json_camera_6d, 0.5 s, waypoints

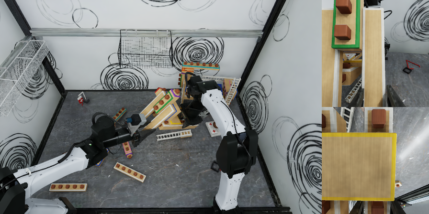R 100 73 854, -34 58 74, 40 80 -44, 32. L -41 75 735, 90 -24 36, 40 81 -43, 31. Camera 897, 1 -64 -77
{"right": {"position": [0.100, 0.073, 0.854], "rotation": [0.850, -0.144, 0.506, 0.399, 0.804, -0.441], "gripper": 0.032}, "left": {"position": [-0.041, 0.075, 0.735], "rotation": [0.190, -0.532, -0.825, 0.396, 0.811, -0.432], "gripper": 0.031}}

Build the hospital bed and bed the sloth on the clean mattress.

{"right": {"position": [0.099, 0.073, 0.854], "rotation": [0.849, -0.153, 0.505, 0.404, 0.804, -0.436], "gripper": 0.000}, "left": {"position": [-0.033, 0.076, 0.741], "rotation": [0.188, -0.536, -0.823, 0.397, 0.808, -0.436], "gripper": 0.000}}
